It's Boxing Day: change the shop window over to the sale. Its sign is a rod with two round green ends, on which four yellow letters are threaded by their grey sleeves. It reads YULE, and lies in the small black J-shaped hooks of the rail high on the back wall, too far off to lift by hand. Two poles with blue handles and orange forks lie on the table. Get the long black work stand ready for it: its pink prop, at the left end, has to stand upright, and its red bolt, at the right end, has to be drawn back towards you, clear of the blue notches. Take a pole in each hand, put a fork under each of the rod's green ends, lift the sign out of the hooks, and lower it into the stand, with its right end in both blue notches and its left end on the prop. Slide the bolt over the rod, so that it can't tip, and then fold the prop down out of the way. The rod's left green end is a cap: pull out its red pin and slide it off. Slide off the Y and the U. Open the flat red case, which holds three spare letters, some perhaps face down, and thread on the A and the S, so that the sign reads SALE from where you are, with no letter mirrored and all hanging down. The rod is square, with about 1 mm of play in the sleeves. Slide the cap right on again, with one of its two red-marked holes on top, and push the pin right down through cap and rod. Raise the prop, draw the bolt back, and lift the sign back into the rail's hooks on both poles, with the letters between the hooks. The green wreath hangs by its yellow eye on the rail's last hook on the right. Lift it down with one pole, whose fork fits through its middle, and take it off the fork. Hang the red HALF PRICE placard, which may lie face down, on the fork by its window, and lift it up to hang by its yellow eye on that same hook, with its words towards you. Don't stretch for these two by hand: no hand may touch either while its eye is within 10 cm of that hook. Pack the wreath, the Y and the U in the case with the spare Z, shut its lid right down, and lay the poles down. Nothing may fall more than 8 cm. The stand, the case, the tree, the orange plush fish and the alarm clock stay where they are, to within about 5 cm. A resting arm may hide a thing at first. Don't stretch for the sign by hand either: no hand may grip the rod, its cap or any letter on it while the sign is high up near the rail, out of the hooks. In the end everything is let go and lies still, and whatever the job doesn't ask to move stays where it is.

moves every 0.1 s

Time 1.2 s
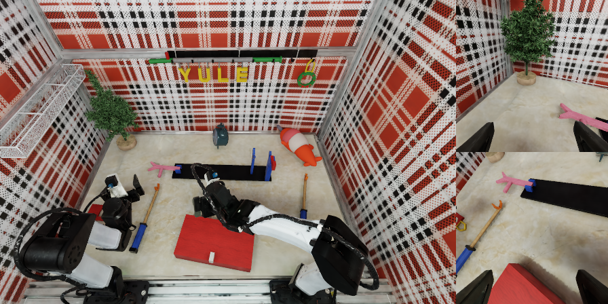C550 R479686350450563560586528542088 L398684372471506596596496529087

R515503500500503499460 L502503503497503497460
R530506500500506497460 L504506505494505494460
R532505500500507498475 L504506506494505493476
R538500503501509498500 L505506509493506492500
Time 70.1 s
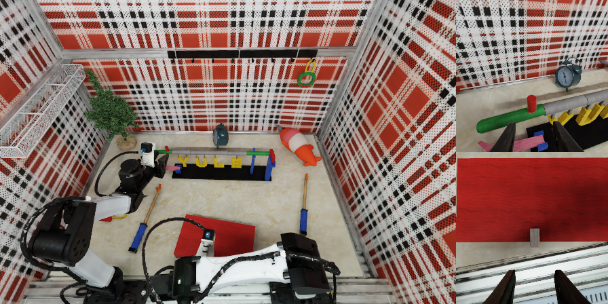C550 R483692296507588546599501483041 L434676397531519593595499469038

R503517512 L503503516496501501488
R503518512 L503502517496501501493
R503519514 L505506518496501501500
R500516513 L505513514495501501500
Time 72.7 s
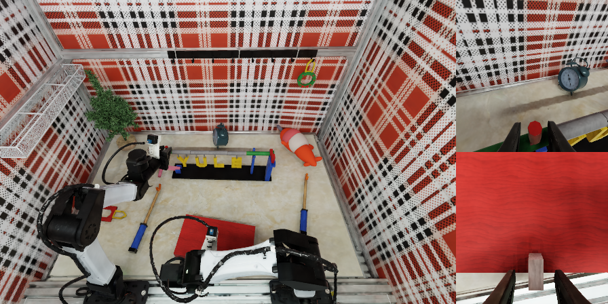C550 R485704303507588546599501484040 L437678407531522593595499469028

R501499500500500500495 L500500500500501500495
R500499500500500500492 L500500500500500500492
R500499500500500500492 L500500500500500500492
R500499500500500500492 L500500500500500500492
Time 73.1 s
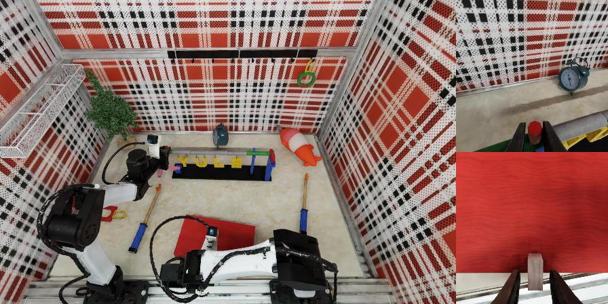C550 R485704303507588546599501484030 L437678407531522593595499469017

R500499500500500500492 L500500500500501500492
R500499500500500500492 L500500500500500500493
R500499500500500500492 L499500500500500500495
R500499500500500500492
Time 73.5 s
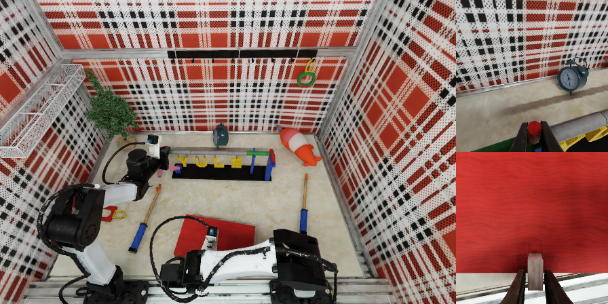C550 R485704303507588546599501484018 L437678407531522592595499469013

R500499500500500500492
R500499500500500500493 L500500500500500500506
hold
hold
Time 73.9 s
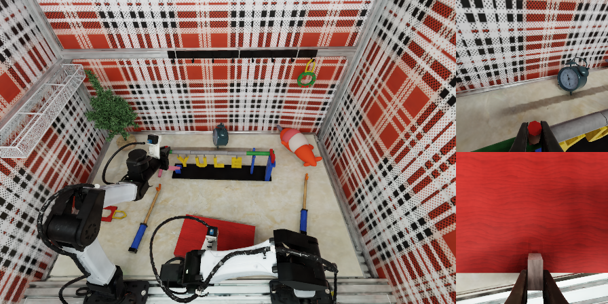C550 R485704303507588546599501484014 L437678407531522592595499469013

hold
R500499500500500500506
hold
R500484504498500501500 L500495500
R500470508497501501500 L500490500
R500470508497500501500 L500490500
R502463514498500502500 L499484500
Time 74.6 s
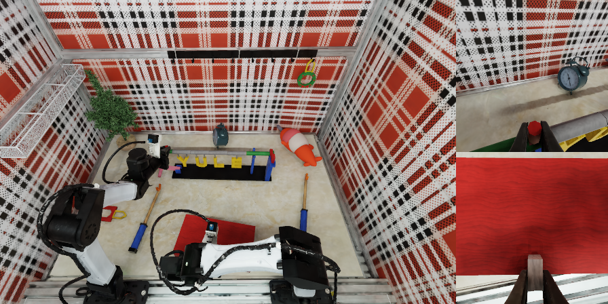C550 R485699305508590542599499483014 L437678408531524592595498469013

R502460518498500502500 L498477499
R502464517 L498476499
R503463522499500502500 L495472497499499499500
R504464526499500502500 L492472495496497499500
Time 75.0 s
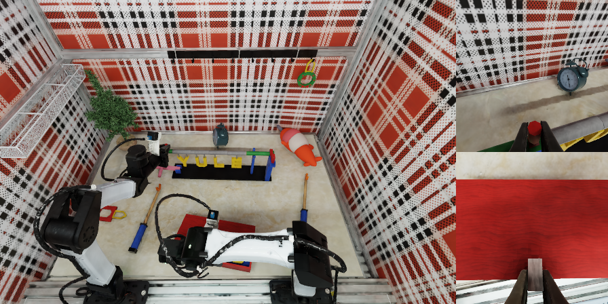C550 R486690309507592538599499483014 L437675408531526591595498469013

R503469523 L491476495495497499500
R504468529500500502500 L487489491490495498500
R505470532500499502500 L483505488484493497500
R504474529 L482511488484493497500
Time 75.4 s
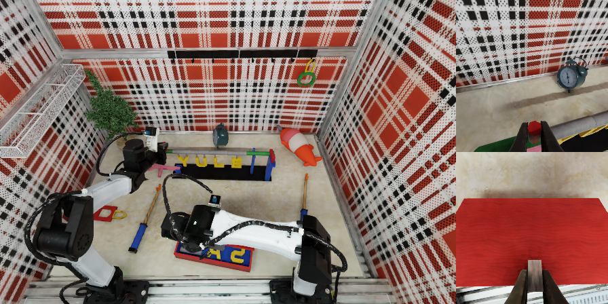C550 R487681317507594534598499483014 L436672407529535589596495471013

R505476534500499502500 L481512487482492497500
R505478537499499502500 L480511486481492496500
R504481533 L482505488484492496500
R505486535499499501500 L481506487483491496500
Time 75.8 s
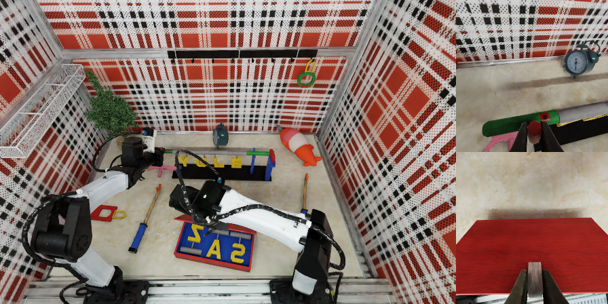C550 R489675327504595532598502481014 L432678405525550583597490477013

R504490534498498500500 L481509485481491496500
R504492532 L483507486484492497500
R505495537498498499500 L481510485483491497500
R505498539497497499500 L481516483480490497500
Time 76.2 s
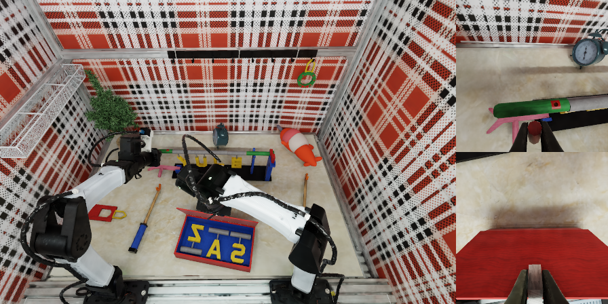C550 R491673337503596529598502481014 L428680402521562575598485485013

R504499535 L483514485483491497500
R504504536499498500500 L481518485480490497500
R504507534498498500500 L480525482477489497500
R504509538 L477528480473488497500
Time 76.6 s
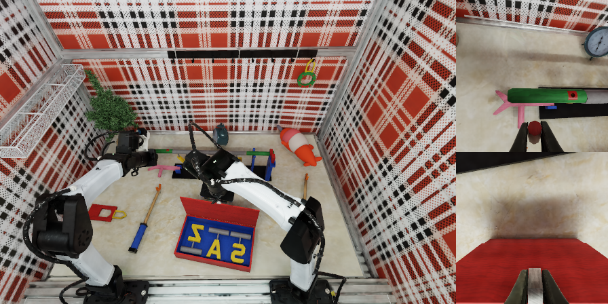C550 R493673347503597525598502482014 L424684400518574565598481495013

R504512539498499500500 L476529478472487498500
R502510527 L476529475471487498500
R500507516 L477530473471487498500
R498505508 L478529471470486498500
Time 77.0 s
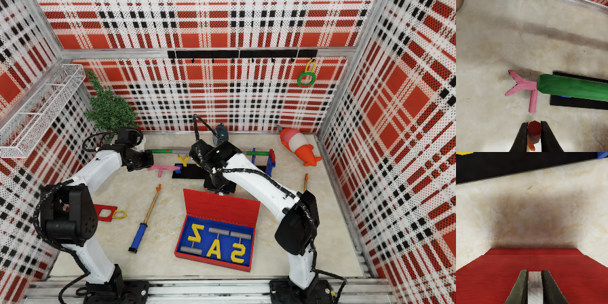C550 R495675354502597524598502482014 L419690397514586549598480507013

R498504506 L478529471470486498500
R498504506 L478527470470486498500
R498504506 L478527469470486499500
R498504506 L478526468470486499500
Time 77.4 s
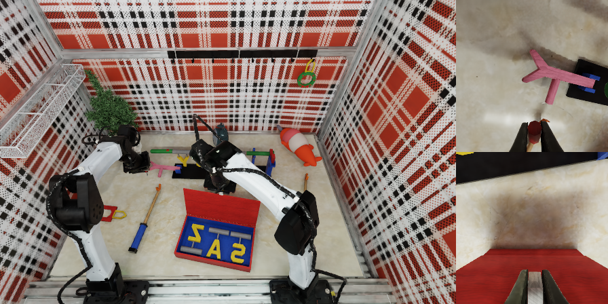C550 R495675354503597524598502483014 L412698393511596525596483524013

R498503505 L479525467470486500500
R498503503 L479523466470486500500
R498503501 L479522465470486500500
R499502500 L482525467472488500500
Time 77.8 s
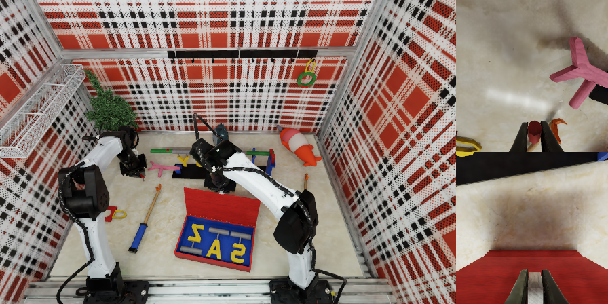C550 R495675355503597524598501483014 L406705390510599504592489537013

R499502500 L485527469476489500500
R499502500 L489525471480491500500
R499502500 L493521476485493501500
R498502499 L494516482490495501500
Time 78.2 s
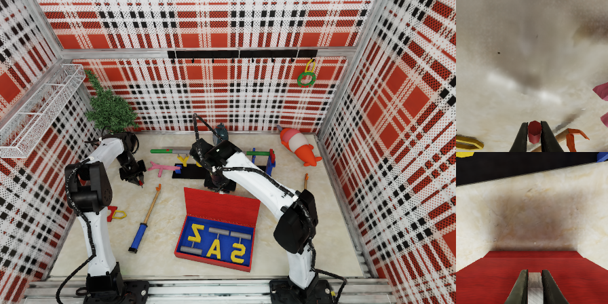C550 R495675355503597524598501483014 L404713386511599491590494543013

R498501499 L495514485492496501500
R499501499 L496514485493496501500
R499501499 L496516485493496501500
R498501498 L496515484493496501500
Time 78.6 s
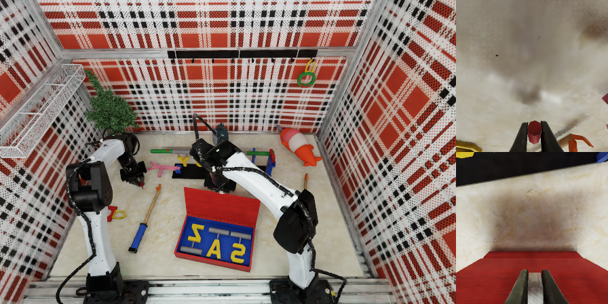C550 R495675355503597524598501483014 L404715386511599491590494543013

R499501498 L495514485493497501500
R499501499 L495514485493497501500
R499501499 L495515485493497501500
R499501499 L496514485493497501500
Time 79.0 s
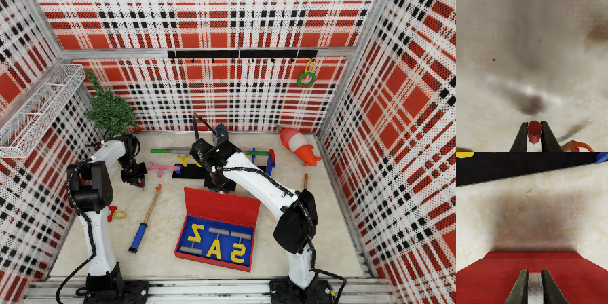C550 R495675355503597524598501483014 L404718386511599491590494543013

R499501499 L496511485493497501500
R499501499 L495508485493497501500
R499501499 L496507484493497501500
R499501499 L496507484493497501500
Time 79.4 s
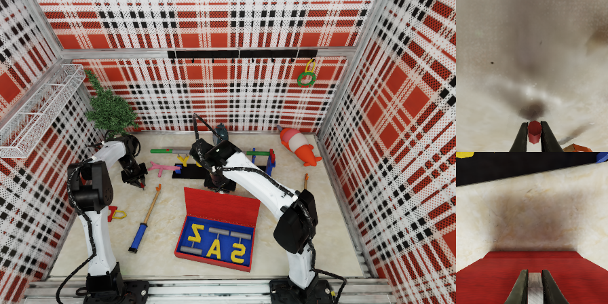C550 R495675355503597524598501483014 L404718386511599491590494544013

R499501499 L496507484493497501500
R499501499 L496505486493497501500
R499501499 L496503489495498501500
R499501499 L498502492496498500500
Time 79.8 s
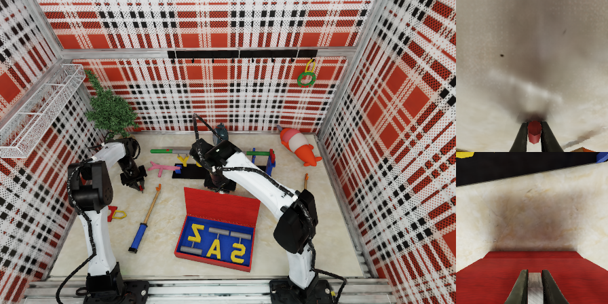C550 R495675355503597524598501483014 L403720384510599486589497546013

R499501499 L500500495
R499501499 L501499497
R499501499
hold
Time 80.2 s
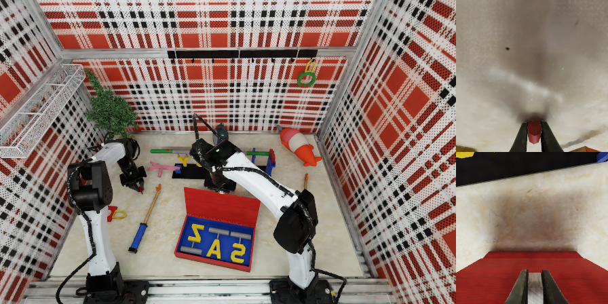C550 R495675355503597524598501483014 L403720382510598485588498547013

hold
hold
R500501499500500500522 L501500501500501500520
R500501500500500500522 L501500501501501500520
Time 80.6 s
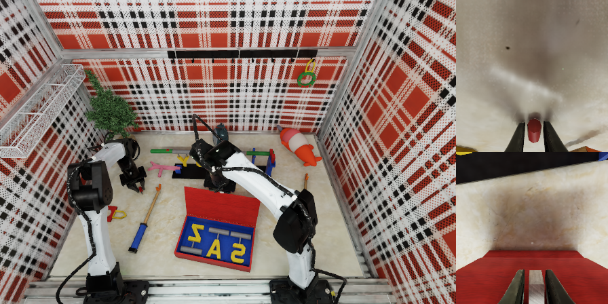C550 R495677355503597523599501483028 L403720382510598484588498547026

R500499500501500500514 L501500501501501500512
R501493501
R502492501 L500499503
R502492501 L500499503
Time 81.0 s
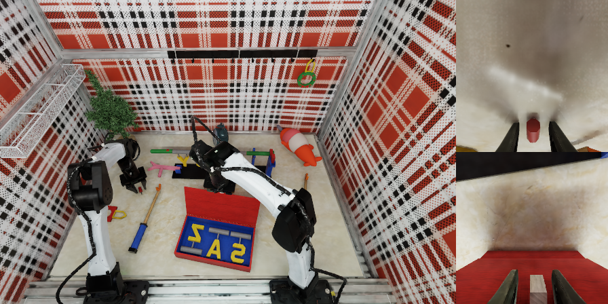C550 R494678355504597522599500483035 L403720382510598484588498547032

R501480499506501500500 L499484505
R500469497510500499500 L498470507
R501457496515501499500 L498457509503503499500
R502449494519501498500 L498451508504506498500
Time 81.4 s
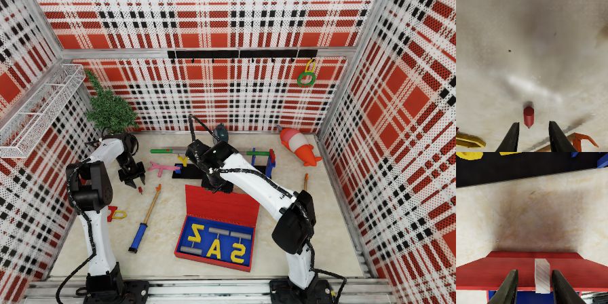C550 R493673355504596529599501485035 L402713385510599487589497546032

R509447490521502498500 L500461503505512495500
R514447489523502497500 L502470500508518493500
R525466483517500498500 L503476500510520492500
R535484479512498498500 L505477503512520491500
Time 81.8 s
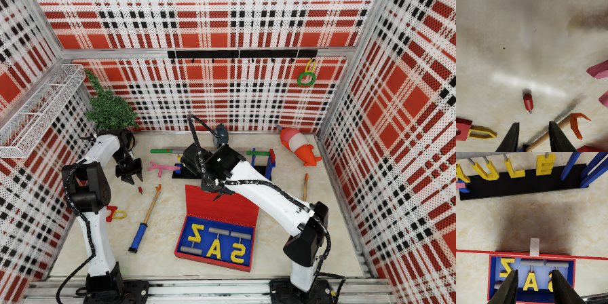C550 R496661348505589544599501488035 L403708385513599489594491532032

R538500479507497498500 L505478507513518492500
R532503481506495500500 L505480509514518492500
R528504482506494501500 L505481509514518492500
R526505483505493502500 L505481510514517492500
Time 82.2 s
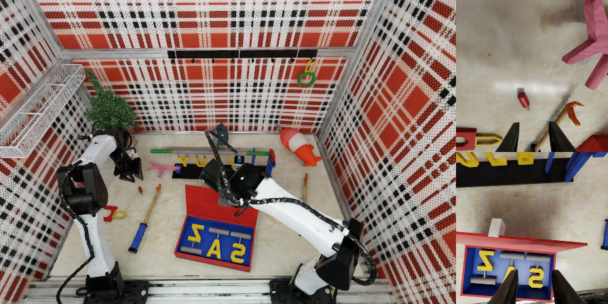C550 R509664339505589546600498492035 L404705386518598494597483516032

R526505481505493502500 L506480511515517492500
R526505480504492502500 L506479510516518492500
R525507480504492502500 L506479509515517492500
R526508479503491502500 L506478510516518492500
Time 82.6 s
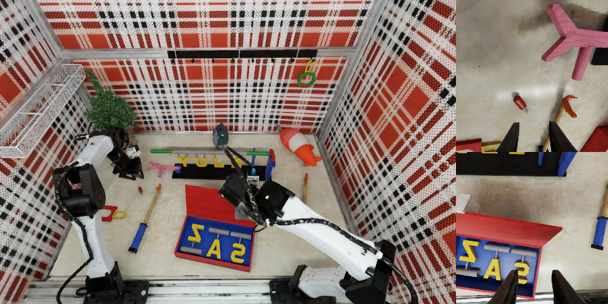C550 R519668332501588548600499499035 L405703387524597499597476499032

R526509477502491502500 L506478511516518492500
R525509478501491502500 L506479510516517492500
R526510477501492502500 L507479510517517493500
R527511476501492501500 L507478510518518494500
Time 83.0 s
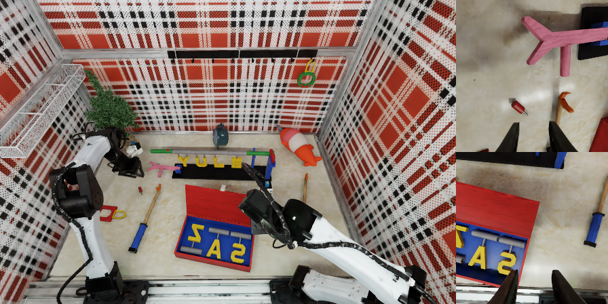C550 R529671324496587549600500508035 L406701388530595504594471482032

R527512476500492501500 L507478510518517494500
R527511476500492500500 L507476512520519494500
R527512476499492499500 L507475512522521494500
R519510483498494498500 L507474513524523495500
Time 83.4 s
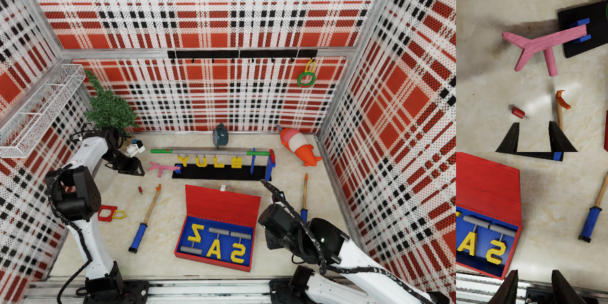C550 R537674316490586551599503516035 L407699389535593510588471463032

R511506491498497498500 L508474513526524495500
R503504497498498498500 L509473514527524495500
R501503499 L509473514527524495500
R501503499 L508472515527524496500
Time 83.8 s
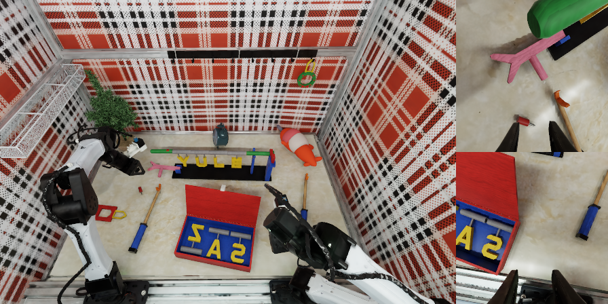C550 R539674315489586550598502518035 L409696390541590518579475443032

R501502499 L508472514527524496500
L509472513528524496500
L509471512528524496500
L509471513528524496500
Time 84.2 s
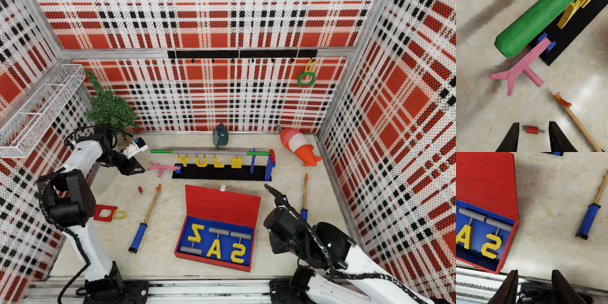C550 R539675314490586549598501518035 L410693391547585524564486425032

L509470513529523497500
L509470512530522498500
L510470511530522499500
L509469512530521499500
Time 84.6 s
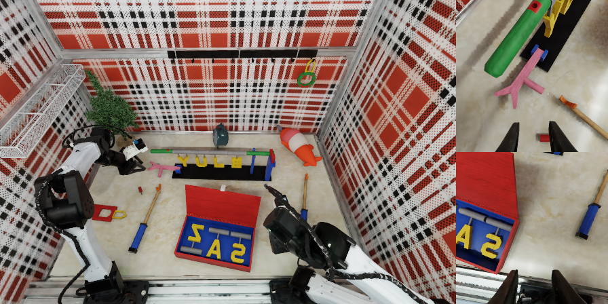C550 R539675314490586549598501518035 L412690393554578531546504411032

L509469513531521500500
L508470511531520500500
L508470510531520501500
L508468511531520501500
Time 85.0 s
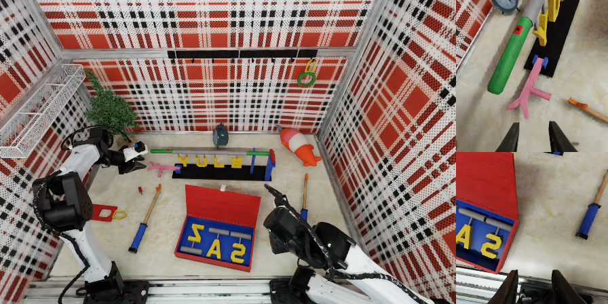C550 R539675314490586549598501518035 L414688394558572537530524407032

L508467511531520501500
L508468510531520500500
L508469509531520500500
L508469508531519500500
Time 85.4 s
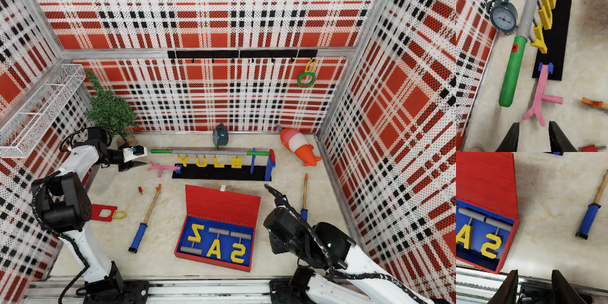C550 R539675314490586549598501518035 L415685396563565542513544411032

L508468508531519501500
L511473508525516500500
L512476508520512499500
L513481508515508498500
